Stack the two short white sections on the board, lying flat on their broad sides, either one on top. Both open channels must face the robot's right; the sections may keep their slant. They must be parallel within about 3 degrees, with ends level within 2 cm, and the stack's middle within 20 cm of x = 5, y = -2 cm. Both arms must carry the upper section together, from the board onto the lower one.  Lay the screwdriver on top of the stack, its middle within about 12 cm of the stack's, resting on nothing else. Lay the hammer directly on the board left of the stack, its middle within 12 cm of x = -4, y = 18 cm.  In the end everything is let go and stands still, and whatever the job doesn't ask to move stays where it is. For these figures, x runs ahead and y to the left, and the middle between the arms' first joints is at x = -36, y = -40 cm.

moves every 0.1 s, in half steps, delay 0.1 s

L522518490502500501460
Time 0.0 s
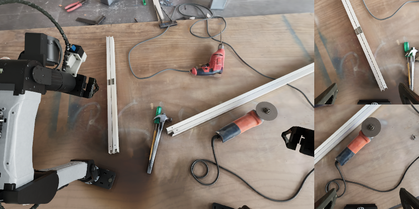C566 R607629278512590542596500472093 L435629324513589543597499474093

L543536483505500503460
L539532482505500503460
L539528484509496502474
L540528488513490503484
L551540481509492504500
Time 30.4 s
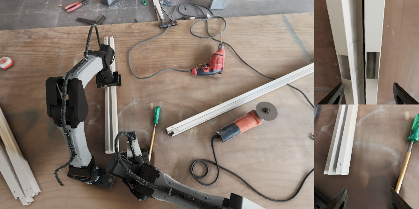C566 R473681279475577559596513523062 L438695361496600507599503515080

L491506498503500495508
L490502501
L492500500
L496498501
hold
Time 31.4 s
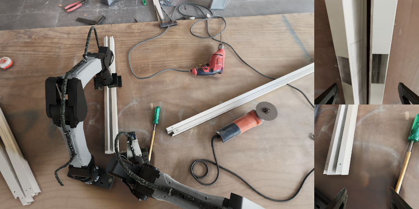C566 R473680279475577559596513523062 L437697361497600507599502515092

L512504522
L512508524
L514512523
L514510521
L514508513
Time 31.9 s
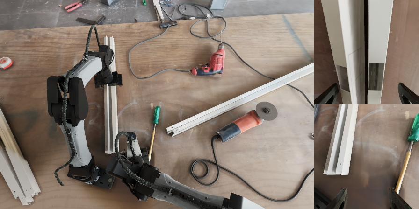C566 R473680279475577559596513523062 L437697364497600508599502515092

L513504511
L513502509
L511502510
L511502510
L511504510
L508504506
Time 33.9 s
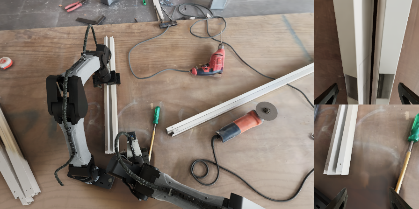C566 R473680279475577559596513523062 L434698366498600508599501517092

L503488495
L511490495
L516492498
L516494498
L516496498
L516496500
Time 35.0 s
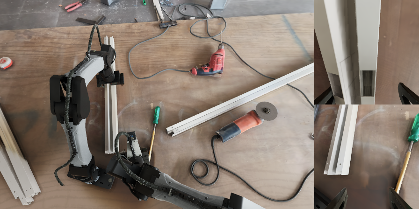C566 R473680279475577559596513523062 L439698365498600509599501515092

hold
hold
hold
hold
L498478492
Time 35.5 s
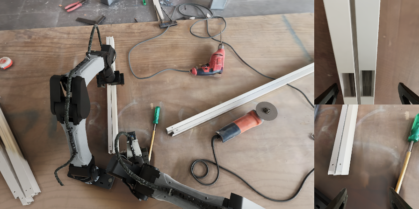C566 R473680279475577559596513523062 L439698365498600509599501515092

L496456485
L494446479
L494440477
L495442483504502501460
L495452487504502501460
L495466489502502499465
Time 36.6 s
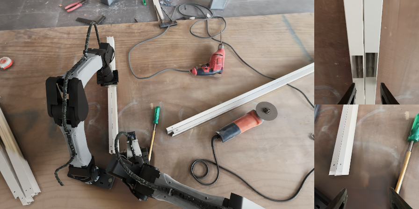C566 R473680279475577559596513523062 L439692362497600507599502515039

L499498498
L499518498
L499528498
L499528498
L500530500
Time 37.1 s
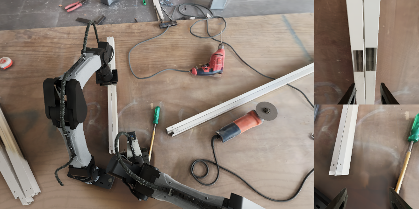C566 R473680279475577559596513523062 L439691361498600508599501515039

L499532502
L499536502
L499534502
L501530504
L501526502
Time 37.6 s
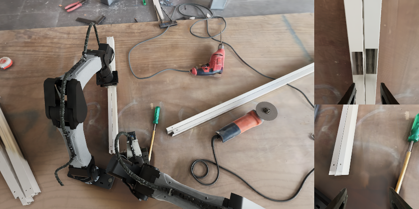C566 R473680279475577559596513523062 L439693361498600509599501514039

L501526502
L500526500
L500526500
L499524498
L499522498
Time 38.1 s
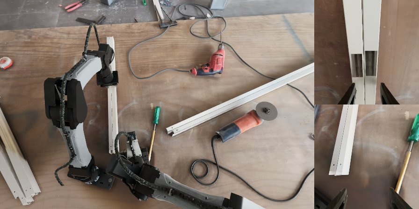C566 R473680279475577559596513523062 L439693362498600510599501514039

L499520498
L499516498
L499516498
L499516498
L499516498
L499514498
L499514498
L499514498
L499514498
L499514498
L499514498
L499502498
L499488498
L501488498
L504488499
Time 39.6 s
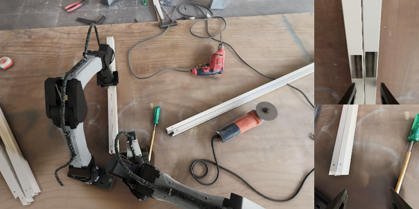C566 R473680279475577559596513523062 L439694362498600509599501514039

L502488499
L502490501
L501496502
L501502502
L502508501
L502512501
L501514498
L501514498
L502514499
L501514498
L501514498
L501514498
L501514498
L501514498
L501514498
L501514498
L501514498
L501514498
L501514498
L501514498
L496514499500500500540
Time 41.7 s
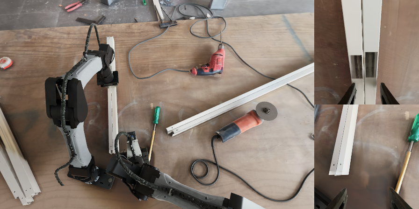C566 R473680279475577559596513523062 L439694362498600508599501514039

L491514498500500500540
L486514493498498501536
L485508491498500499515
L486502493499500498508
L484488500
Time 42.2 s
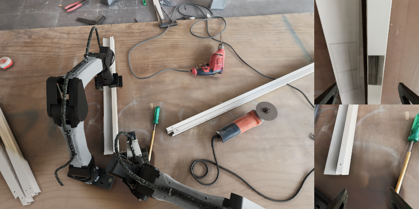C566 R473680279475577559596513523062 L437698361497600507599502514092

L482478503
L480474503
L484474502
L486470504
L488468503
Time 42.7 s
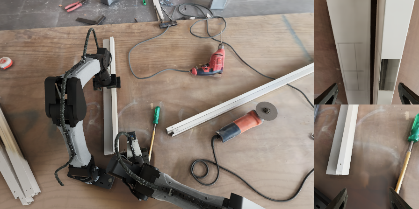C566 R473680279475577559596513523062 L435699361497600506599502514092

L490468503
L492468502
L495468503
L497468503
L497468503
L497468503
L497470503
L497470503
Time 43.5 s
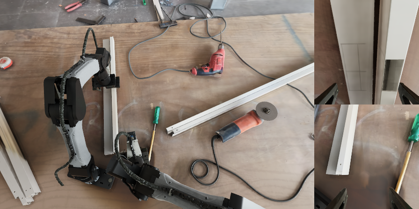C566 R473680279475577559596513523062 L434699361497600507599502514092

L499476502
L499486498
L499496498
L499502496
hold
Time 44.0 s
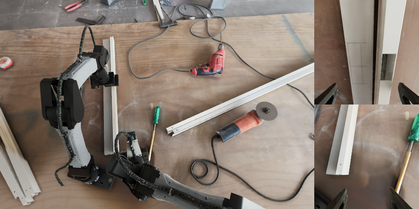C566 R473680279475577559596513523062 L434695361498600510599501514092

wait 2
L513508511
L526516520
L536520528
L543530532
L534532520
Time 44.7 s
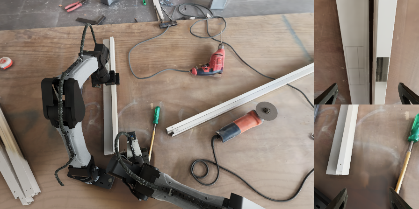C566 R473680279475577559596513523062 L436694364498599511599500513092

L521530509494496502500
L508522506496496501460
L506518507496496501460
L506518507496496501460
L505520505496496501460
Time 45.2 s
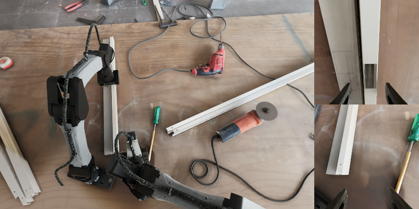C566 R473680279475577559596513523062 L438696365498599510599500513049

L504520501496498501460
L504512499498500501475
L504510499498500501482
L502510499498500501482
L502510499498500501482
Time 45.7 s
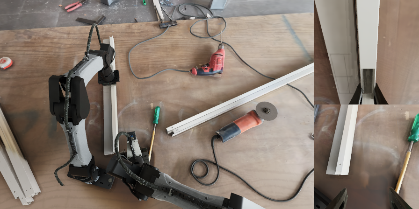C566 R473680279475577559596513523062 L439697366498600509599501514018

L508486500
L515464502499500498490
L521464503503498481490
L525464500506496466490
L527466499508496452490
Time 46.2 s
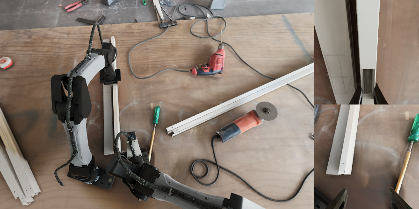C566 R473680279475577559596513523062 L441696367501600509599498515018

L531466500513496445490
L536466497514496441490
L543468499515496438490
L550468501514496436490
L551468505516496434490
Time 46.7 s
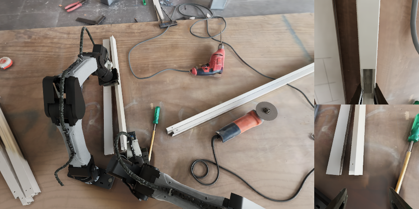C566 R473680279475577559596513523062 L444696367528595514593470519018

L553472505514498436490
L548476502515498438490
L539480500511500456490
L528486497509502471490
L522490496506504484490
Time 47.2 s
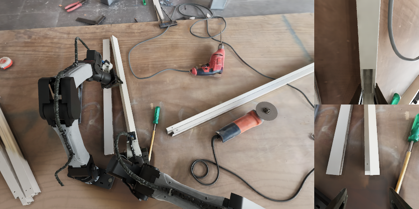C566 R473680279475577559596513523062 L450697368554581522579442520018

L517496494503504489490
L513502493504502491490
L513504493502502491490
L511504493502504493490
L506504492
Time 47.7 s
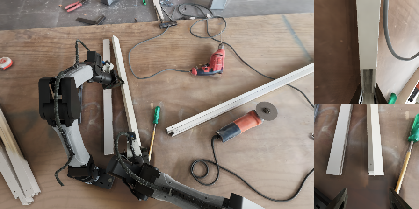C566 R473680279475577559596513523062 L452697369558578523576438520018

L506504490
L506504490
L506502490
L504502491
L502502491
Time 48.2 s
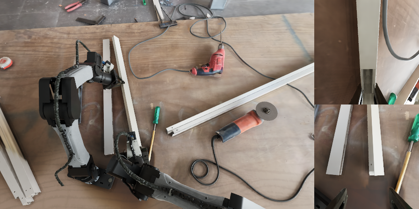C566 R473680279475577559596513523062 L452697369559577523575437519018

L502502491
L500502492
L498502492
L497502495
L497502495
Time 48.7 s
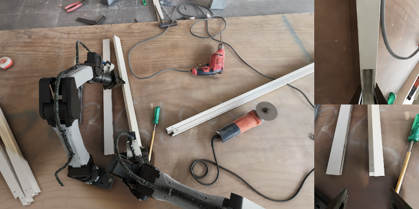C566 R473680279475577559596513523062 L453697368561576523574435518018

L497502495
L497502497
L497502497
L497502497
L497502497
L499502496
L499500496
L499500496
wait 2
L498500499501500502514
L498500499501500502512
L498500499501500502511
L504484515503496495500
L507476527506494492500
L507474527508494492500
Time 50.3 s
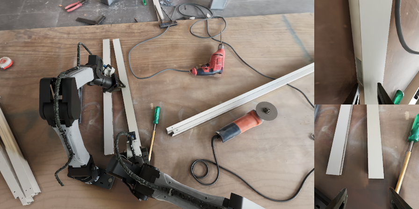C566 R473680279475577559596513523062 L452701364557580518578440518029

L485452522506494492500
L462430514506496492500
L447430520506498507500
L435438521504498524500
L439458528502502541500
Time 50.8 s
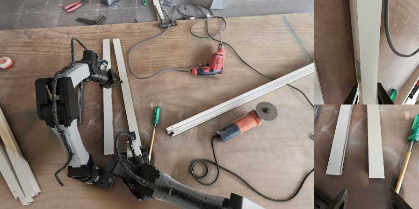C566 R473680279475577559596513523062 L447694369557579522577439519029

L440478530499502552500
L438498531497502559500
L437524527491500560500
L431540522486498564540
L427540523486498564540
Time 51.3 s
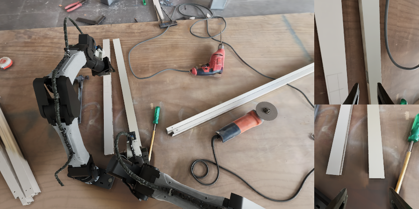C566 R473680279475577559596513523062 L438685379533590528591462515039

L429534522490498565523
L431530522492498564500
L445546510490498550500
L456558505491498535500
L462566497491498523500
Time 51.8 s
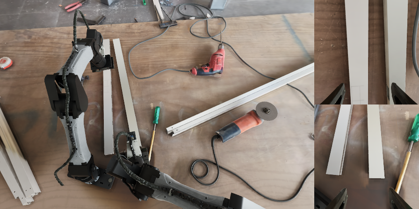C566 R473680279475577559596513523062 L430689386504597526598492516071

L468554498493498514500
L475548498497498511500
L479548497496498509500
L482548494496498507500
L483548496496498507500
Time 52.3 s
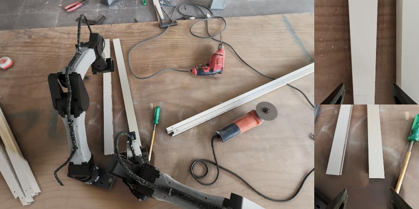C566 R473680279475577559596513523062 L429695386499597525599497516071

L483546496496498507500
L483548496496498507500
L481548492494498508500
L481542492494498508500
L481536492494498508500
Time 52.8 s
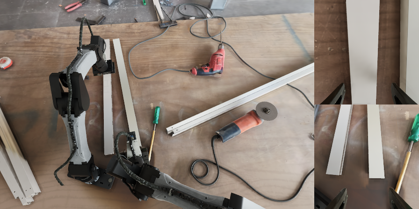C566 R473680279475577559596513523062 L429699386499597525599497516071

L481532492494498508500
L481530492494498508500
L483530490494498508500
L483530492494498508500
L485526491495500505500
L490518494
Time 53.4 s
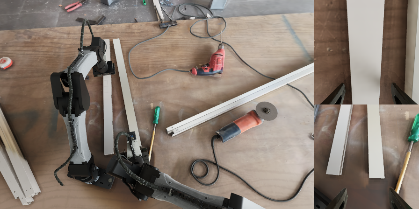C566 R473680279475577559596513523062 L428701386497597524599499516071

L493506496
L494498502
L496496501
L498498501
hold
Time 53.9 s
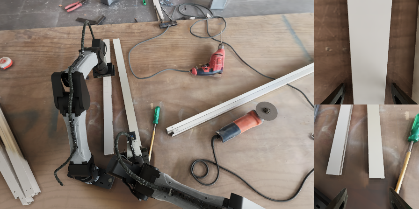C566 R473680279475577559596513523062 L427703385496597523599501515071

hold
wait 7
R486512508 L500496500500500500460
R471522516500498500500 L500496500500500500460
R449536526501496502500 L500498500500494500460
R436550531498494501500 L500498500500490500460
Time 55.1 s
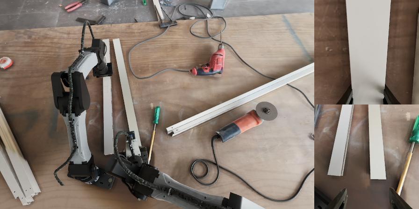C566 R471680279474576559596514523062 L427703385496597523599501515041

R446552524498494499500 L500498500500490500460
R455546524498494499500 L500498500500488500460
R462536522 L500498500500486500490
R460532523 L502498499500484500490
R466534519 L500498500500482500490
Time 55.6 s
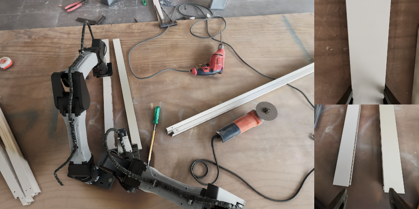C566 R462686283473577558596515525062 L427703385495597523599501517041

R473536515499494498500 L500498500500480500490
R477534514 L500498500500480500490
R479532514 L500498500500482500490
R477530514 L500498500500486500490
R479530514 L502498499500490500490
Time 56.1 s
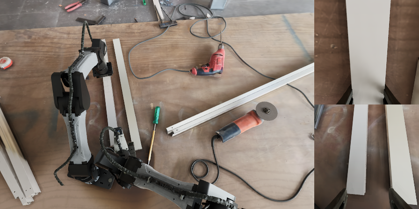C566 R458689285472576558595515526062 L426703385494597522597501524041

R480530511 L502500501500492500490
R486528510
R489526507 L504498501
R493524506
R493524506
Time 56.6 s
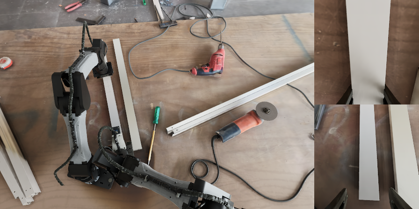C566 R456690286472576558595515527062 L426703385493597522596501529041

R493524506
R493524506 L501498504
R495522505
R499514502
hold
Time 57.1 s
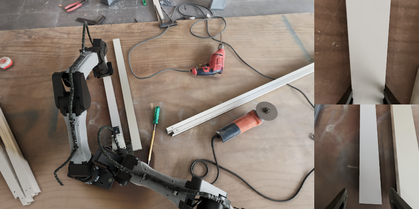C566 R455693287472577557595514527062 L426703385493597522596501529041

R496496501
hold
hold
hold
hold
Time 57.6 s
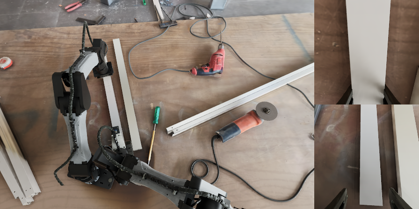C566 R455693287472577557595514528062 L426703385493597522596501529041

hold
R499512504
R498524509
R499532511
R501532510498498499500
R500526508
R500522506
R500522506
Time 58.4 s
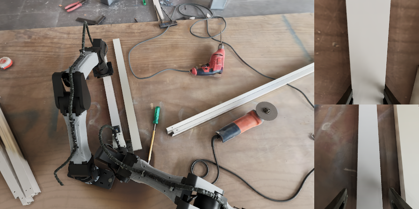C566 R454697289472577557595515528062 L426703385493597522596501529041

R500526506
R502526506
R502522506
R503516503
R502512501
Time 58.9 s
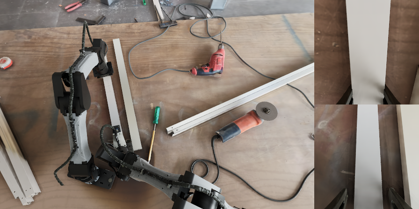C566 R454700290471577557595515528062 L426703385493597522596501529041

R504508499
R504510499
R504510499
R504510499
R506510498
R506510498
R504506499
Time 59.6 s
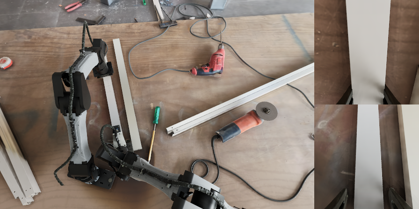C566 R454701290471577557595515528062 L426703385493597522596501529041

R504506499
R504506499
R504506499
R504504499
R503504497
R503504497
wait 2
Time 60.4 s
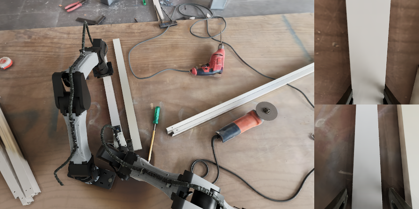C566 R454702290471577556595514528062 L426703385493597522596501529041

hold
hold
R500498500500500500460
R500498500500500500460
R500498500500500500460
R500498500502500499460
